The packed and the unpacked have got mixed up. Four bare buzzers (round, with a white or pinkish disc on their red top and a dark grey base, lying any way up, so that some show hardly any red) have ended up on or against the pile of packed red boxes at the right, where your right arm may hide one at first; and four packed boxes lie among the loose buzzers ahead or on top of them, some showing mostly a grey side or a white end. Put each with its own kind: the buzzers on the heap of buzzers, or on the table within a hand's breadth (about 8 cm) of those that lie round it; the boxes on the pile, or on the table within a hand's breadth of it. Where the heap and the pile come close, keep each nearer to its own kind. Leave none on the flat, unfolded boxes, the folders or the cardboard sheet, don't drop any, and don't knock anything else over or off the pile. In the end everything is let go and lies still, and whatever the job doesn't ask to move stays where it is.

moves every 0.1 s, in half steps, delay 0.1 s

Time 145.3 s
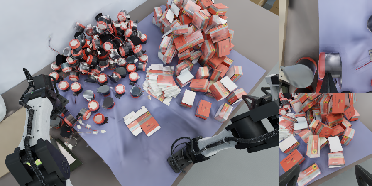C564 R618653326471557577594500535094 L405686318476596515553500585000

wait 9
L500500500
hold
L500504500
L500504500
L500504500
L500504500
L501504498
L501504498
L501504498
L501504498
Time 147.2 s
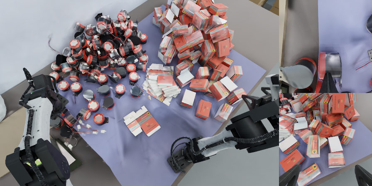C564 R618653326471557577594500535094 L405686318476596516553500585000

L501504498
L499504497
L498504499
L496504500
L492502502
L488502504
L483500508
L476500511
L472500515
L474502512
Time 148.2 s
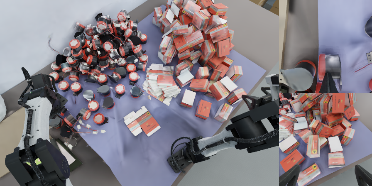C564 R618653326471557577594500535094 L403686320475595517553499585000

L478504510
L480504509
L481504507495502497500
L482504506495502497500
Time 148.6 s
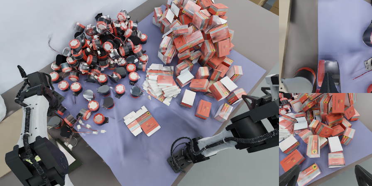C564 R618653326471557577594500535094 L399685323474595518552498585000

L487506501495502497500
L487506501495502497500
L487506501495502497500
L488506504495502497500
